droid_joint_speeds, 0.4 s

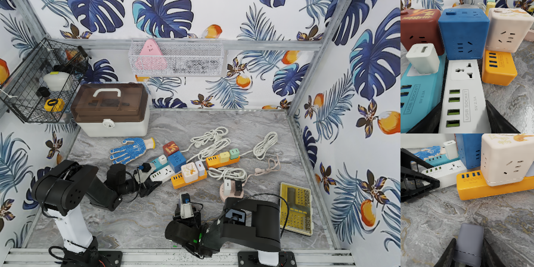R joints 78 106 30 30 51 45, 195 0 22, 85 27 -46, 26 -96 -10, 34. L joints -14 108 21 55 40 20, 314 117 23, 49 -77 -41, -84 -54 2, 49. Camera -119 -61 878, 63 -1 -78, 0 -100 1

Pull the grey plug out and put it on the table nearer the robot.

[0.00, -0.02, 0.01, 0.02, 0.01, 0.02, 0.24, -0.02, -0.04, 0.01, 0.05, 0.04, 0.00, 0.33]
